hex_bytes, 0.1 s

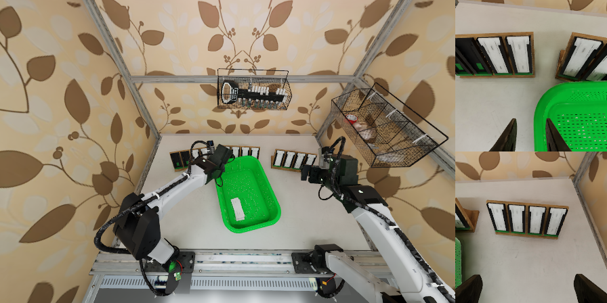R 370 564 362, 7 63 78, 100 -1 -9, 94. L -82 620 432, -17 71 68, 98 4 20, 31. Camera 792, -1 77 63, 100 1 0

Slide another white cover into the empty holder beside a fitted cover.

8008008008008008000007B185777A7F97A47FBA34
